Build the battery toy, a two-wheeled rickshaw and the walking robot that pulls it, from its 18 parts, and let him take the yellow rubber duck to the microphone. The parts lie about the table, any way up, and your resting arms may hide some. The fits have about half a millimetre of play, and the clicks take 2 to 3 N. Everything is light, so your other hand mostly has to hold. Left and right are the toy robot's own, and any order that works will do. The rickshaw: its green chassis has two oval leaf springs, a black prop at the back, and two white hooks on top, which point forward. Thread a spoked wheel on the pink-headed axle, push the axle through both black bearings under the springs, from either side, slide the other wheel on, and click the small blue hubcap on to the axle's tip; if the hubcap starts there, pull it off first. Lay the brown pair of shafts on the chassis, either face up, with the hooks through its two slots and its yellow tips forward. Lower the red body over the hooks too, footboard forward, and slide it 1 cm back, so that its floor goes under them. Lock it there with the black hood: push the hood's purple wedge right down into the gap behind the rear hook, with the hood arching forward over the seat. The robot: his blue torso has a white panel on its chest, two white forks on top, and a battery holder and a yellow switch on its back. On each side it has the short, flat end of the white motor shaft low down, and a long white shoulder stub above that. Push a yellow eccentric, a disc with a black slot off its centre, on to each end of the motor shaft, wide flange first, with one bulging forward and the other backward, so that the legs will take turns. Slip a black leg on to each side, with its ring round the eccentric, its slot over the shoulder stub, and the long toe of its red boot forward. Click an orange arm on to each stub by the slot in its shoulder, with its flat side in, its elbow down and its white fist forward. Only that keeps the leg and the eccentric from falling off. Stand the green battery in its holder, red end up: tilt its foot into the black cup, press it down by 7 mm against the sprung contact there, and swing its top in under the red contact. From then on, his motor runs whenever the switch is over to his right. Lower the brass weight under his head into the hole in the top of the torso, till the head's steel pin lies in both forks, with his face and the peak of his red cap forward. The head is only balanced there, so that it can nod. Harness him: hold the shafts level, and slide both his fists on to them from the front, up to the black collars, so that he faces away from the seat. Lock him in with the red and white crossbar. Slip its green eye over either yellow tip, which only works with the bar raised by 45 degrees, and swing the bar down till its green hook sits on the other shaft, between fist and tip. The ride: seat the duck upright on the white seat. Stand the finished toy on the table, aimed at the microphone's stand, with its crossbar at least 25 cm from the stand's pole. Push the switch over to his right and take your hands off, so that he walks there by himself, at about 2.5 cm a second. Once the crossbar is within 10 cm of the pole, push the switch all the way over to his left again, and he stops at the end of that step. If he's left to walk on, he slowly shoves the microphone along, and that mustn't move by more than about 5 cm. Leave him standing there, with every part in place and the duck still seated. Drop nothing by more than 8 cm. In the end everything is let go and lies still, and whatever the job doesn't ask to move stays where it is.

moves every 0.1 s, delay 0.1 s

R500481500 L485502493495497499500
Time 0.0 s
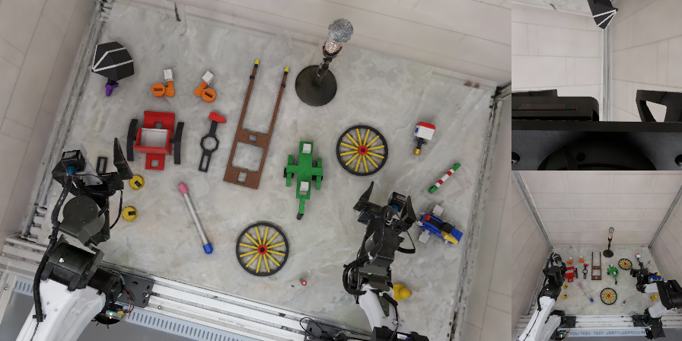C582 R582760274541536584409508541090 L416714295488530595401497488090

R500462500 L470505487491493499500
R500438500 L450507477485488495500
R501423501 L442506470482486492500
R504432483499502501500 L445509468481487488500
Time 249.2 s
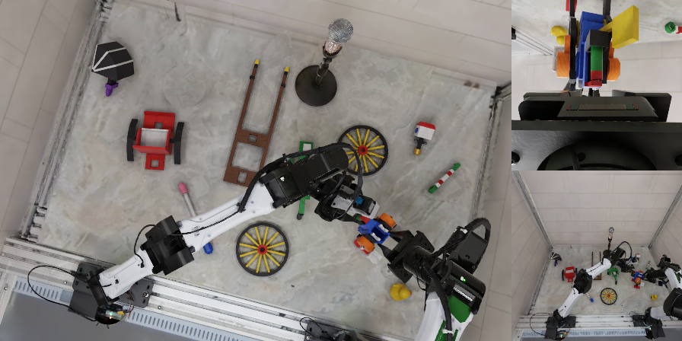C582 R577748244462586534569501573032 L559738258575547455552500586034

L499493498
L499493498
L499493498
L499493498
L499493498
L499493498
L499495499
L499497499
hold
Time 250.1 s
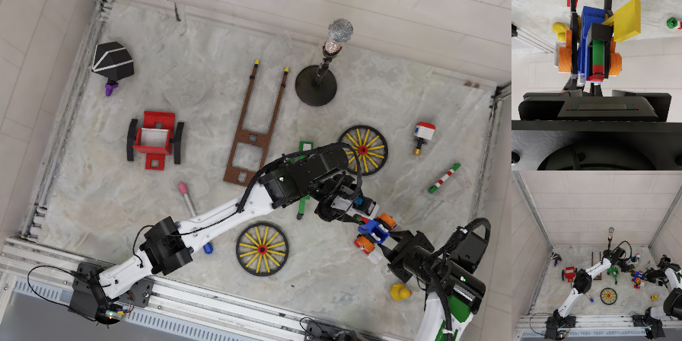C582 R577748244462586534569501573032 L559736258576546454552500585034

hold
L500503500
L500504500
L500504500
R500489500 L500504500
R500478500 L500504500
R502471497502495499490 L500504500
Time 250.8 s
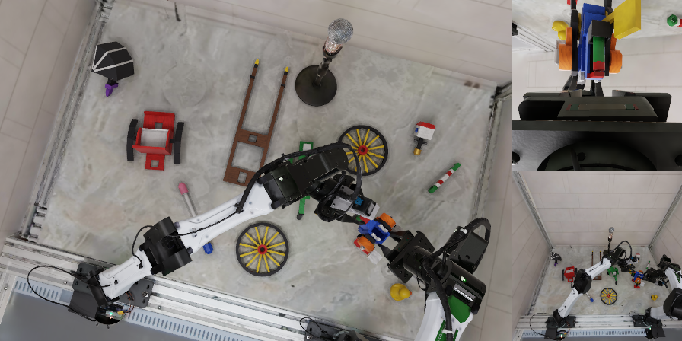C582 R577747244462586534569501573032 L559735258576546454552499585034

R502471493504491498490 L500504500
R502486483508482497490 L500504500
R501498477511474497490 L500504500
R499504475516469495490 L500504501
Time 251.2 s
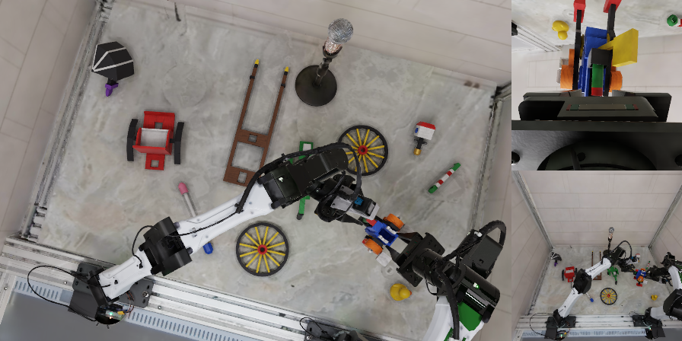C582 R580740243463586536563495578032 L559735258576546454552499585034

R495506475519465495490 L500504501
R492506476522464494490 L500504500
R491502479525465493490 L500504500
R491500481527466492490 L500504500
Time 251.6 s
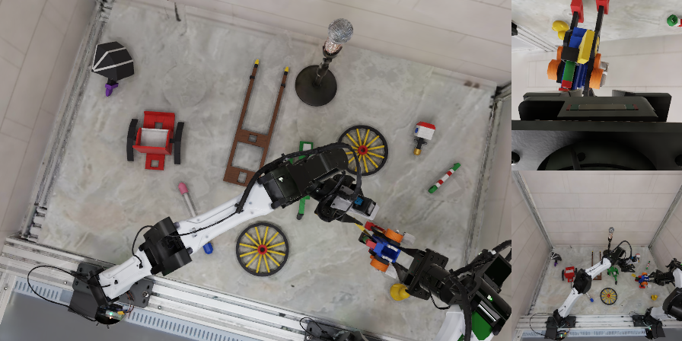C582 R583744236458583536539480590032 L559736258576546454552499585034

R490498482529467492490 L500503500
R489497484530468491490 L500503501
R488497485531469491490 L500502501
R487495487532471489490 L501502501
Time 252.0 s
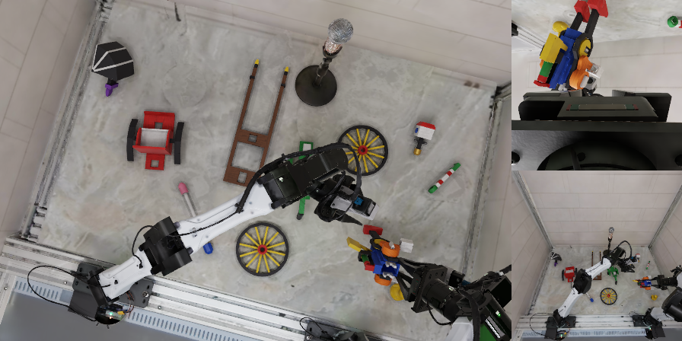C582 R583746230454578542510457590032 L559736258576546454552500585034

R487493488533473488490 L501502501
R487492490534474487490 L501502501
R486491492534476486490 L501502501
R485492495534476486490 L501502501
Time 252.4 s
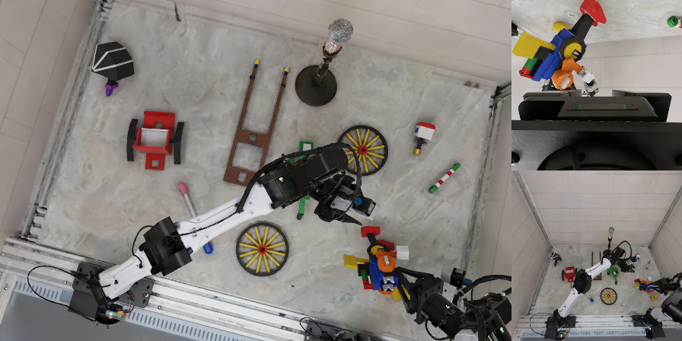C582 R583746225453572551482436574032 L559736258576546454552500585034

R484493499534477486490
R483495505534476487490 L501502501
R482498510533475489490 L501502501
R479503518531473493490 L500502501
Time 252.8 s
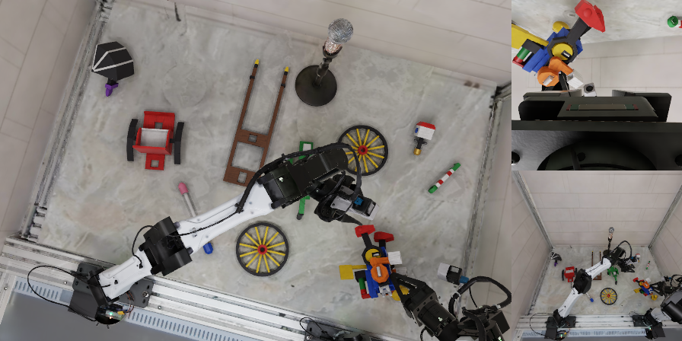C582 R580747223451565559455424547032 L559736258576546454552500585034

R478508524529472495490
R476510529527472496490
R477511530526473498490
R483516524522480500490
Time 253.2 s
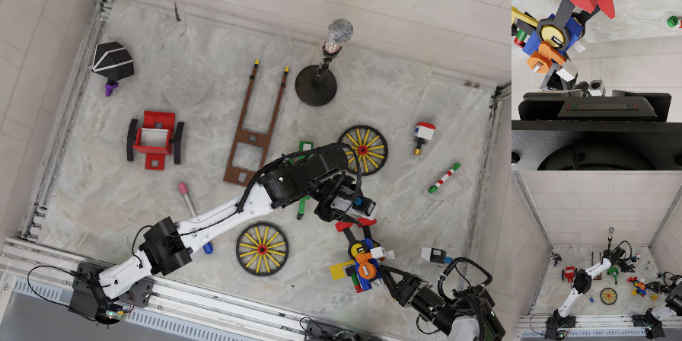C582 R575752229437556555440421513032 L559736258576546454552500585034

R488520519518487501490
R494518513514494501490
R495514508510498502490
R493506505506500504490
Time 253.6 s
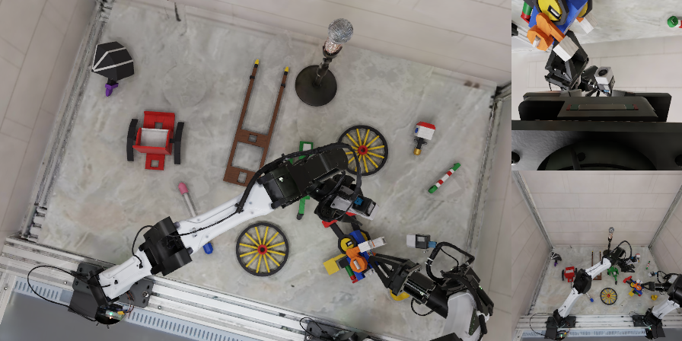C582 R573761234430551551437422492032 L559736258576546454552500585034

R492500503504501505490
R492495502503502506490
R491493501503502507490
R490492501502502508490
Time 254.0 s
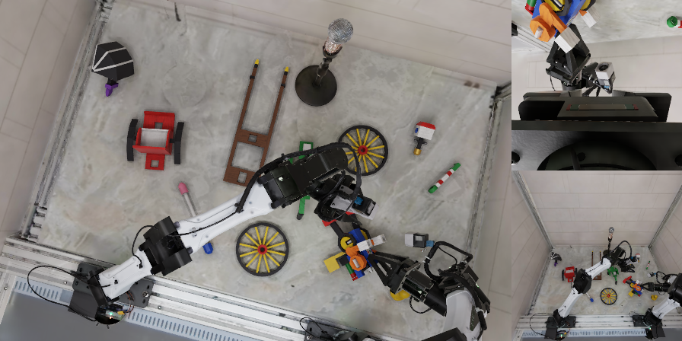C582 R573763235431552551435425489032 L559736258576546454552500585034

R490492501502502508490
R490492501502502508490
R490492501502502508490
R490492500501502509490
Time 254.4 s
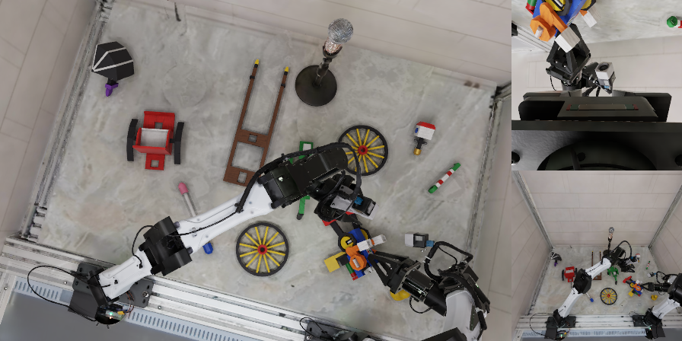C582 R573764235432551552435425489032 L559736258576546454552500585034

R490491500501502509490
R490491500501502509490
R490492500501502509490
R490492500501502509490
R490492500501502509490
R490491500501502509490
R490491500501502509490
R490492500501501508490
R490493499500501508490
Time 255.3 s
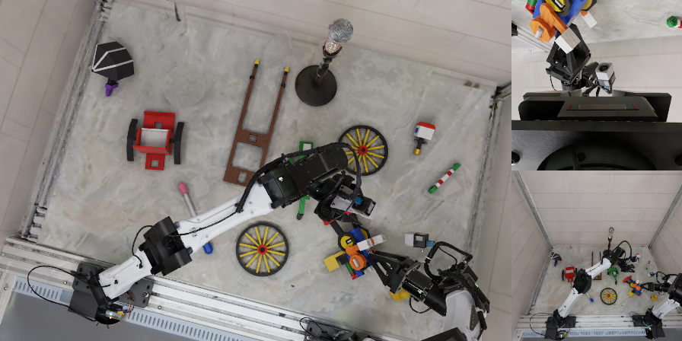C582 R573763235431550553436424488032 L559736258576546454552500585034

R491493499500501507490
R491493499500501507490
R491493499500501507490
R491493499500501507490
R491493499500501507490
R491493499500501507490
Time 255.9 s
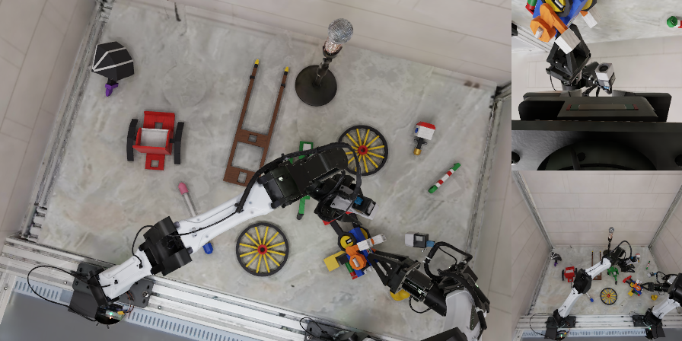C582 R573763235431550553436424488032 L559736258576546454552500585034

R492494499499501507490
R494496499499501505490
R497498500499501503490
hold
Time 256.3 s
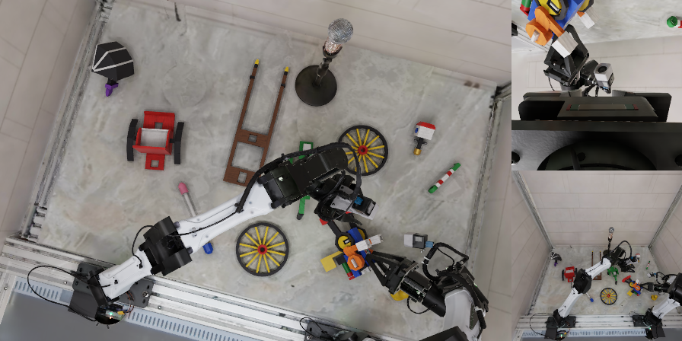C582 R571762235429546553440421488032 L559736258576546454552500585034

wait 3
R499504500
R499508500
R499510501
R501511502
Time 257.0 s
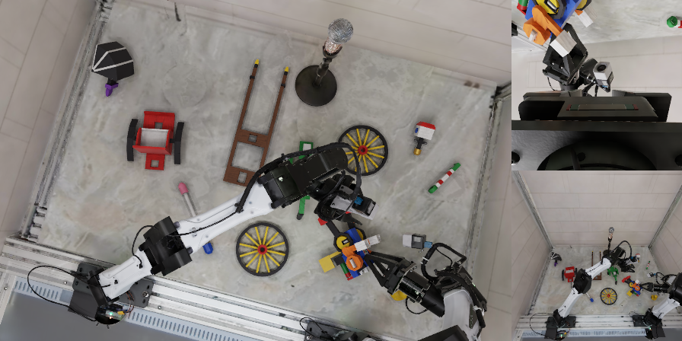C582 R570762235428545553441420489032 L559736258576546454552500585034

R503511503
R503511503
R503510502
R503509502
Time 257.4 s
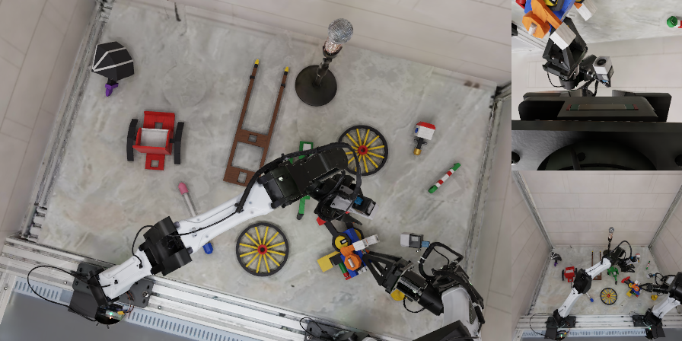C582 R570765235428545553442419490032 L559736258576546454552500585034

R503506502
R503505502
R503504502501500498514
R503504501
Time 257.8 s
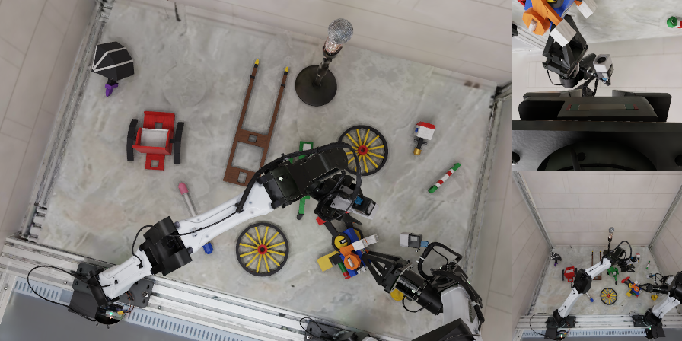C582 R570766235428545553442419489033 L559736258576546454552500585034

R503504501500500498496
R503505499499499497489
R502506499499499497494
R502506499499499497500
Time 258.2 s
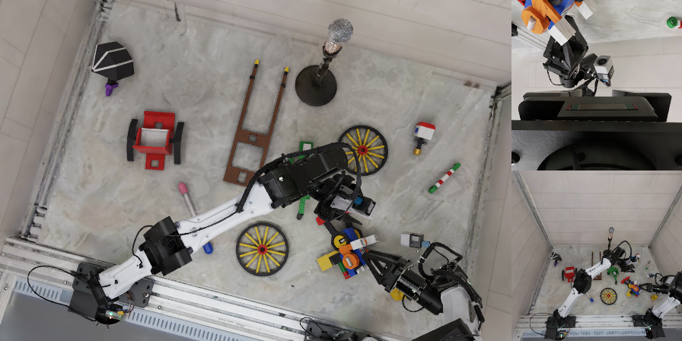C582 R570765235428543555443419489032 L559736258576546454552500585034

R502506498499499497500
R502507498499498497500
R502507498499498497518
R503507498499498497518
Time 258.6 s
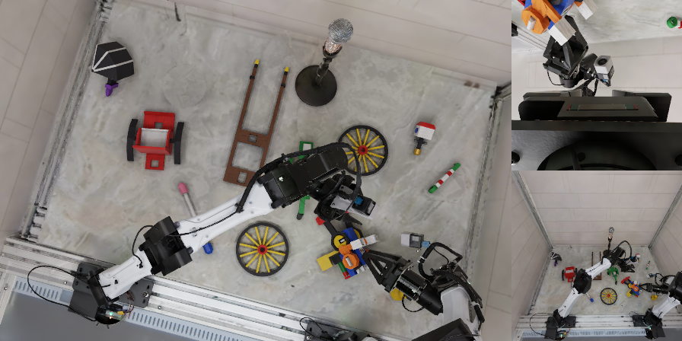C582 R570765235428543555443419489036 L559736258576546454552500585034

R503506498499498496510
R503506498499498496500
R503507499499498496500
R503507499499498496500
R503507498499498495500
R503507498499498495500
R503507498499498495500
R503507498499498495500
R503507498499498495500
R503507498499498495500
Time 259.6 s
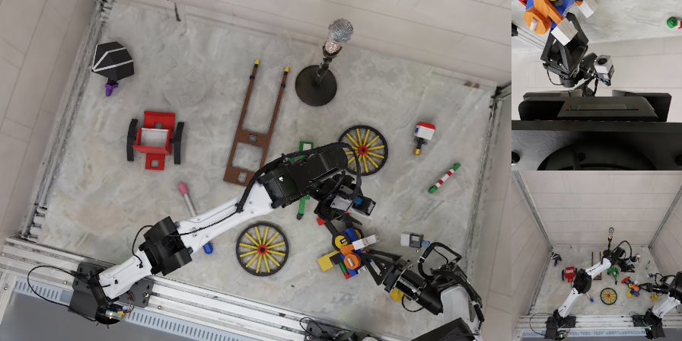C582 R570765236428543555443418489050 L559736258576546454552500585034

R503506498499498496500
R502505498499498497500
R501503499
R501502499
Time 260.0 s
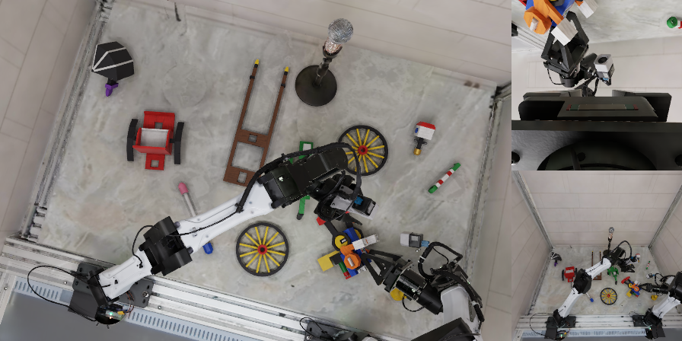C582 R570766235429544554442419489050 L559736258576546454552500585034

R501502499
R501502499
R501502499
R501502499
R501502499
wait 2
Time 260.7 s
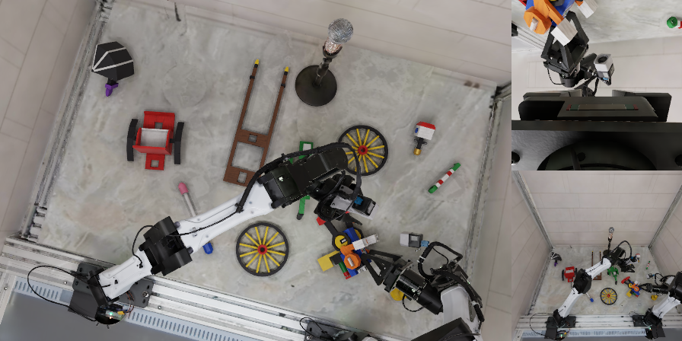C582 R570766235429545554441420489050 L559736258576546454552500585034

R508496495 L493499514500497500500
R514492490500500500500 L486497529500494500500
R513480485497497500496 L474495550500490500500
R509470482494494501500 L466491564500487499500
R486460487489486499480 L462482569501486498500
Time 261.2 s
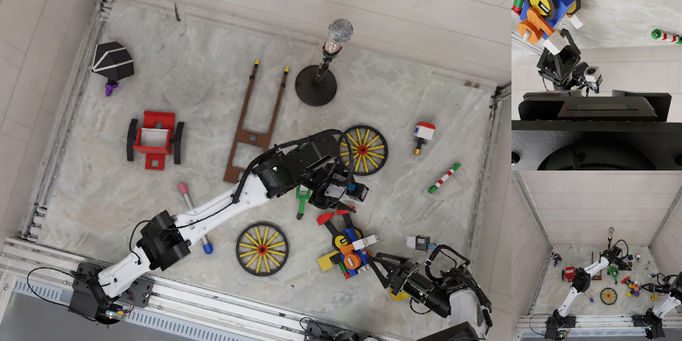C582 R575764233429548552439422489048 L555740268577548458546503589034

R468454492485482497482 L462471566503486496500
R447453496480478492490 L464463560504488495500
R438457498476478489500 L465463555504488495500
R434476500474480483500 L469466548504490496500
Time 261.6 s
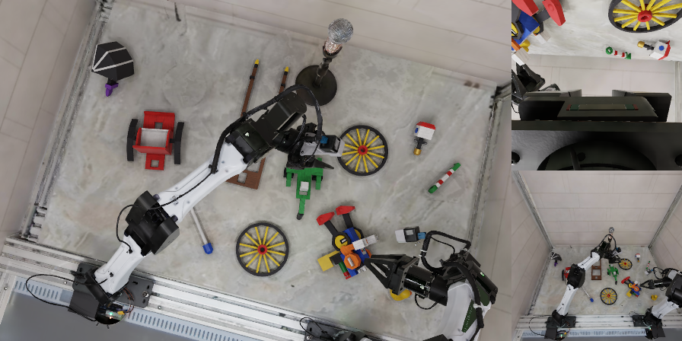C582 R565753233425560529434427482029 L543741293583548472530504595034

R434492501473483479500 L471468544503491497500
R433507504478488473500 L477469536503492497500
R435515511484491467500 L481478530502494498500
R435517518495496464500 L486492520499495500500
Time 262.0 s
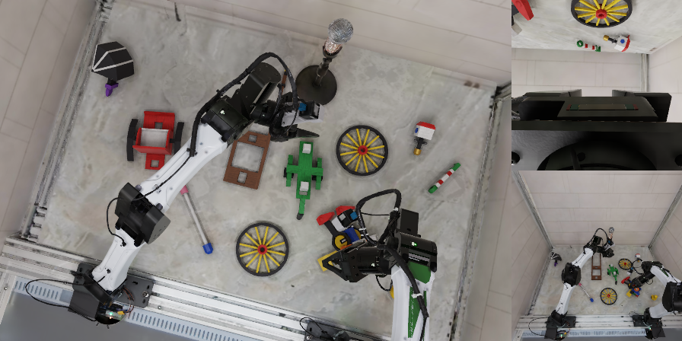C582 R538750233439578490426438474029 L534732309587546484519499598034

R434517526504499463500 L489498515498497501500
R433519530513504466500 L494503507498498502500
R431521533519506469500 L497504502
R429520535526509476500 L498504499
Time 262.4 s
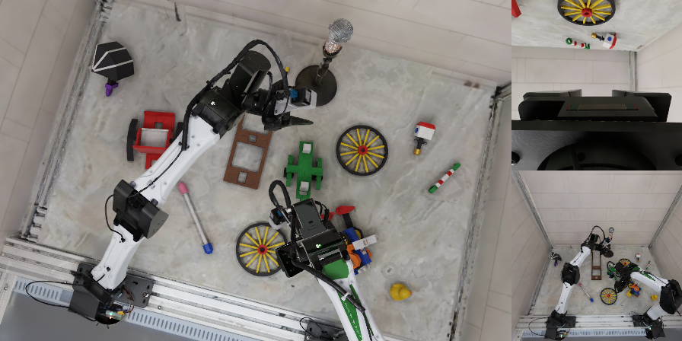C582 R512756234474595484415469458029 L530730314588546488515498599034

R426517538532510483500 L499502498
R424515540536511492500 L500502498
R421512540537512500500 L500502499
R424509540536512508500 L500502499
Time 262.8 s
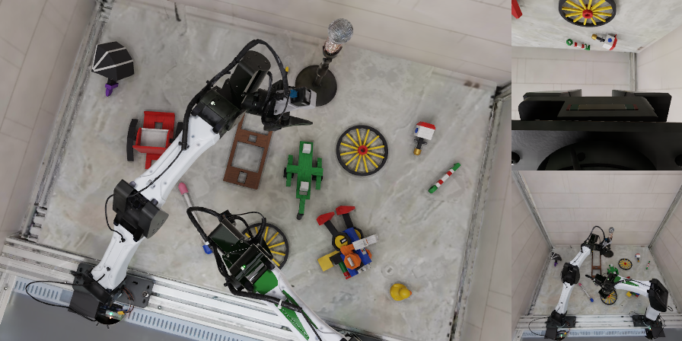C582 R488764237494600508413499451029 L530731314588546487515499599034

R426505539534511514500 L500502499
R438504538528510517500
R446504537523509518500
R462506534516508514500
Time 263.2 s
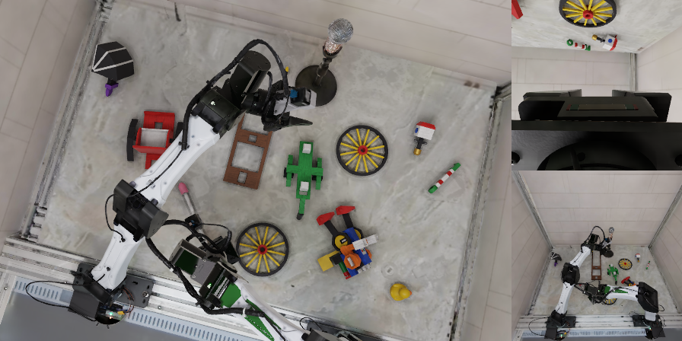C582 R469770242490594534411506455029 L530731314588546487515499599034

R474508529511506511500
R483504521507505508500
R487498516506504507500
R489494513505504506500
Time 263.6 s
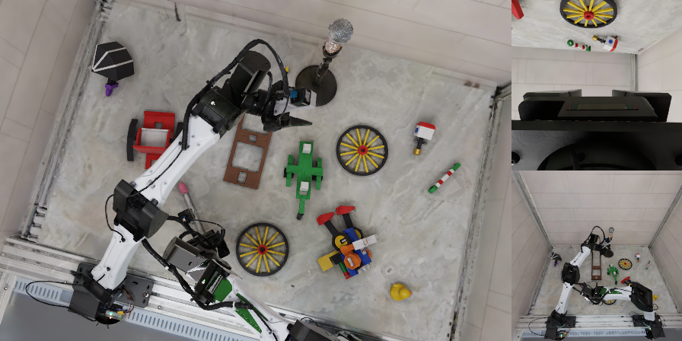C582 R464774247485590541410505458029 L530731314588546487515500599034

R491494512505503506500
R492495512504503505500
R492495511504503505500
R493495510504503505500
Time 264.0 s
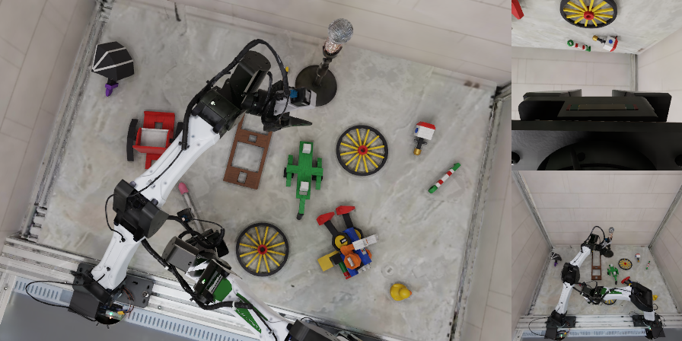C582 R463774247485589542409504458029 L530731314588546487515500599034

R493495510504503505500
R493496510504503505500
R494496510504503504500
R494496510503503504500
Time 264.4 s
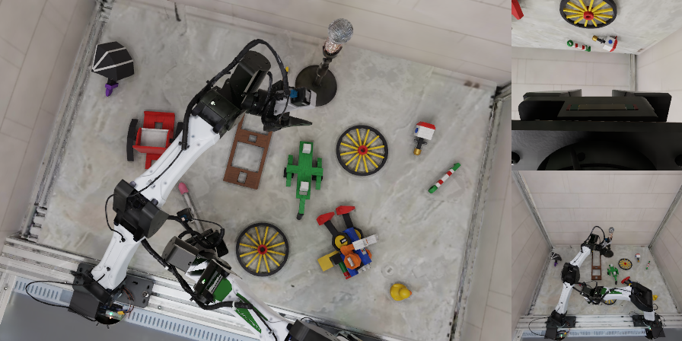C582 R463774248484589542409504458029 L530731314588547487515500599034

R494496509503503504500
R494496509503503504500
R494496509503503504500
R494496509503503504500
R494496509503503504500
R494496508503503504500
R495497507503502503500
R496497505502501502500
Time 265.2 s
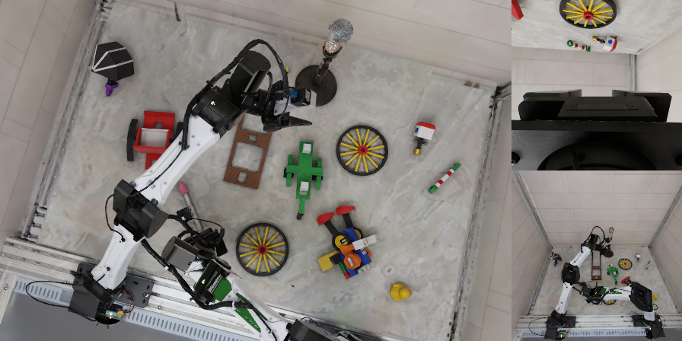C582 R462773249483588544409503460029 L530731314588547487514500599034

R497498503
R498499503
R498499503
R498499502
R498498502
R498498502
R497504506
R496508508
R496511510
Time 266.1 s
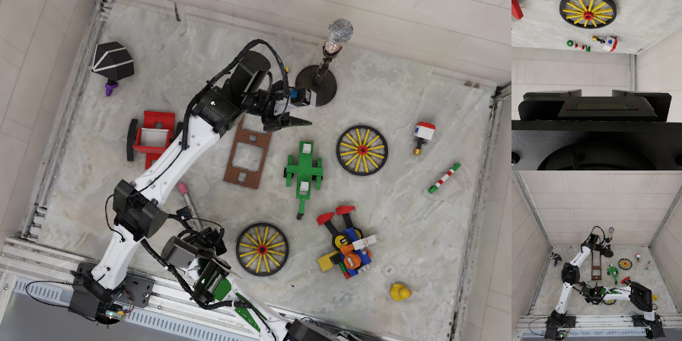C582 R461774249483588545408502460029 L530731314588547487514500599034

R496507509
R495503510
R494501509
R494502509
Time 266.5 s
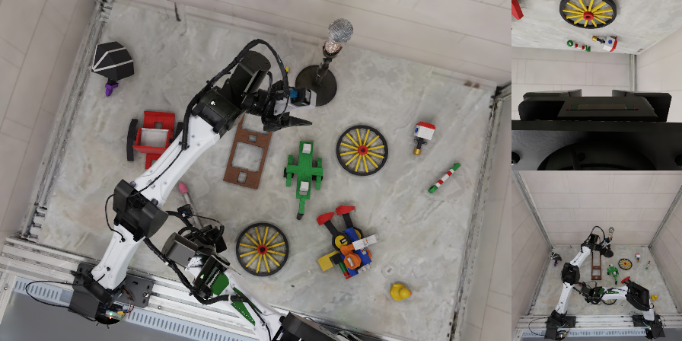C582 R461778251484588544408503461029 L530731314588547487514500599034

R495504508
R495505508
R495504508
R495501507
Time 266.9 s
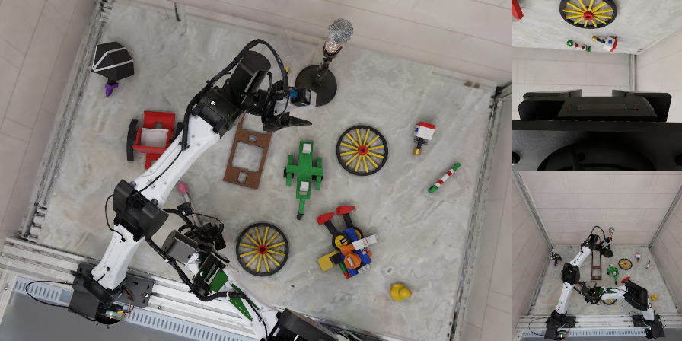C582 R461780252484588545408503461029 L530731314588547487514500599034

R496498505
R496498504
R497498503
R497498503
R497498503
R497498503
R497498503
R497498503
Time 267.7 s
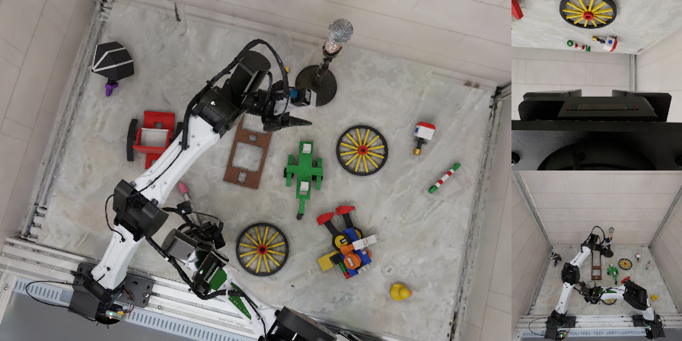C582 R460780253483588545408502461029 L530731314588547487514500599034

R498499502
hold
hold
hold
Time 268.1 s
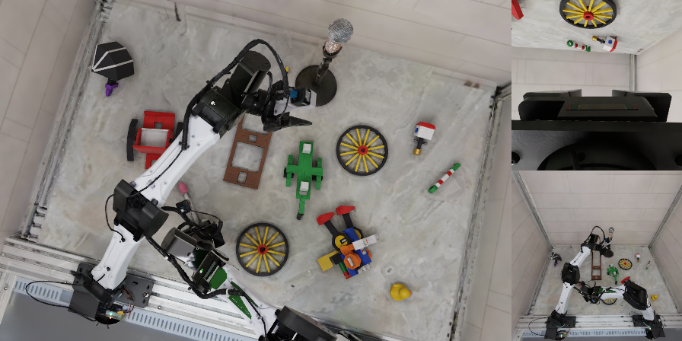C582 R460780254483587546408502461029 L530731314588547487514500599034

R499501499499500501472
R499501499499500501472
R500501499499501501489
R500501499499500500492
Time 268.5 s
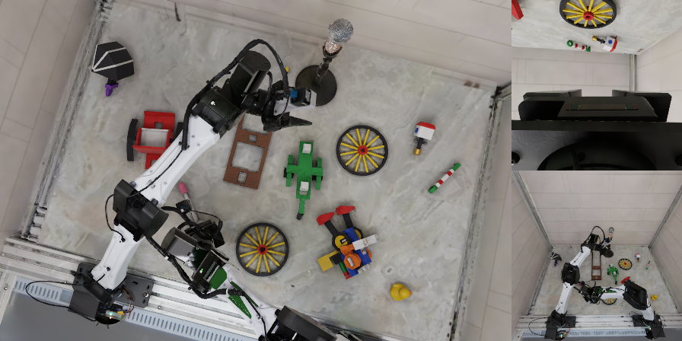C582 R460780254482587546408502461009 L530731314588547487514500599034

R500501499500500500492
R500500499500500500492
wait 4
R500492499 L495502495491496503500
R500484500 L489504489482492506500
R505469500501499498492 L483506483472488509500
R510455500503499495492 L478498478468484510500
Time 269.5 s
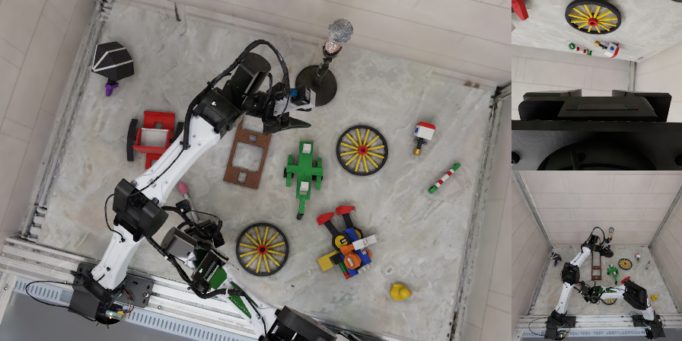C582 R460779254483588545408503461009 L529736313586549485510512599034

R530450499507496485492 L477485477467482510500
R547446500512493477492 L476478476467481510500
R562449499514491469492 L476481476466480511500
R569455498514489463492 L475491475464479513500
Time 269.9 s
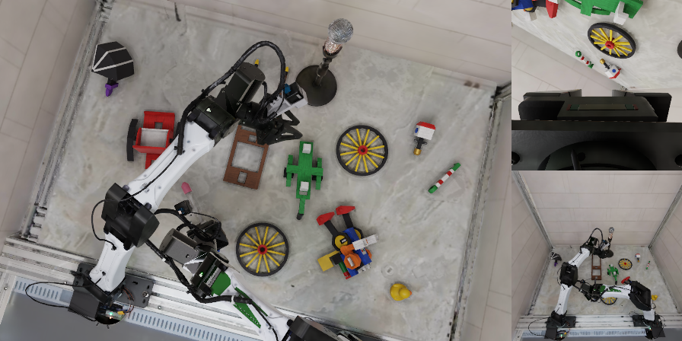C582 R466769254492587549411516457010 L523738307583553482491544589034

R575463496512489459492 L474497474463478515500
R578467495511489457492 L474498474463478515500
R578466495509488456492 L473497473464477515500
R577463497509488456492 L473495473465477516500
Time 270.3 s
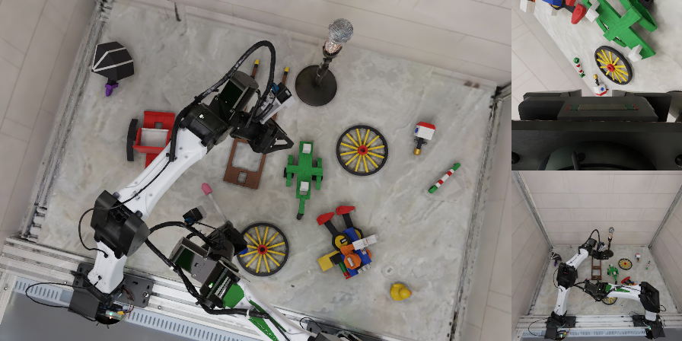C582 R483760253514580559428549450010 L517740301579558478467569564034

R571462498508489458492 L472494473465476516500
R567463498507490460492 L473495473466475516500
R558467498505492465492 L471498472465475517500
R552470497504493468492 L471498472466475518500
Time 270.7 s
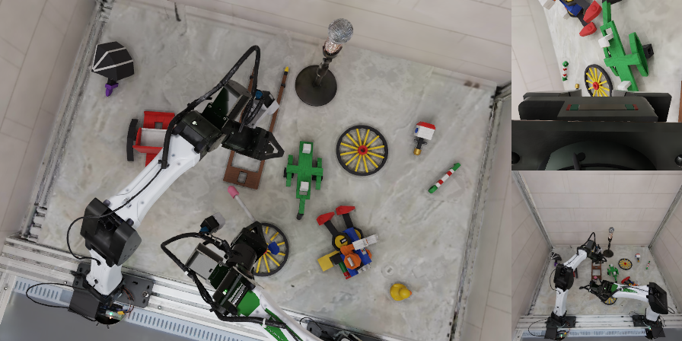C582 R500753252534567566457573447010 L511741294574562475444578528034

R542474498503494474492 L472498472466474518500
R535477497503495479492 L471499471467474519500
R526481497503497485492 L470500470467473520500
R519485497503499490492 L470499471468473520500
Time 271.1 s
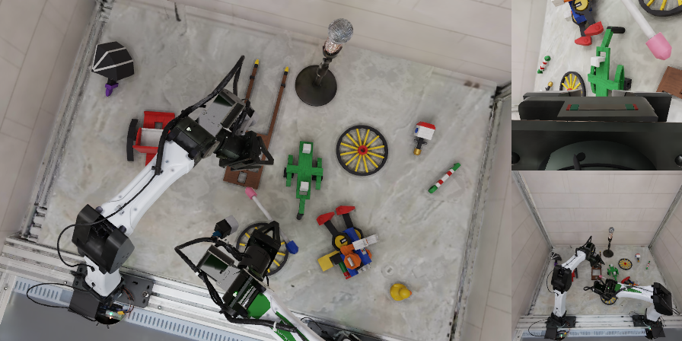C582 R509749252543558569477581446010 L505743288570565472430570488034

R514488497503500493492 L471500471469474520505
R513489497502500495492 L471500471470474520505
R513490497502500495492 L478504472475478518500
R512490496502500495492 L484507473479481515500
